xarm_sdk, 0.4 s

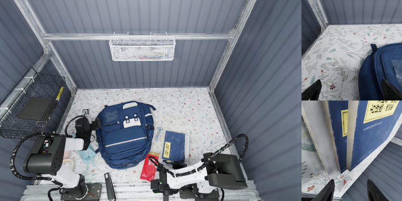R 109 -229 60, 63 -41 -66, 70 -8 71, 49. L 401 338 87, 89 20 -41, 17 -98 -11, 93. Camera -114 -67 903, 63 0 -78, -1 -100 -1
right.set_servo_cartesian([108.7, -228.7, 60.0, 133.0, 14.0, 69.2])
right.set_gripper_position(447)
left.set_servo_cartesian([401.4, 338.4, 86.5, -164.3, -64.9, -4.3])
left.set_gripper_position(850)

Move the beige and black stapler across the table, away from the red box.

right.set_servo_cartesian([80.7, -182.0, 71.2, 153.0, 15.1, 103.6])
right.set_gripper_position(626)
left.set_servo_cartesian([401.4, 338.4, 86.6, -164.3, -65.0, -4.4])
